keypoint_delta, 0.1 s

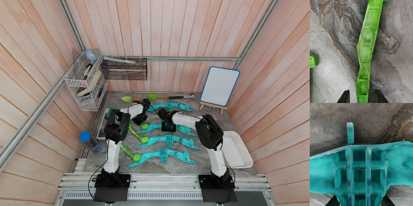R 109 869 469, 2 98 20, 100 -1 -6, 47. L -115 858 523, -18 98 12, 64 2 77, 29. Camera 886, 1 76 65, 100 -1 0

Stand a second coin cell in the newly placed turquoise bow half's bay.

R500500500509500499491500500 L500490500503499504497500497
